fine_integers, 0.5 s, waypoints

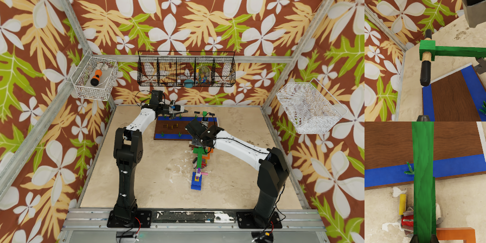R 361 -47 144, 57 -8 -82, -15 -99 -1, 9. L 495 40 220, 9 -97 -23, -82 6 -57, 0. Camera -109 64 874, 63 0 -78, 0 -100 1
36134,-4671,14443,29554,-2242,9332,929,49548,4047,22009,10611,-18461,15346,0

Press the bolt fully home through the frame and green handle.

36134,-4671,14443,29550,-2262,9341,0,48979,2790,22129,10475,-17571,14556,0
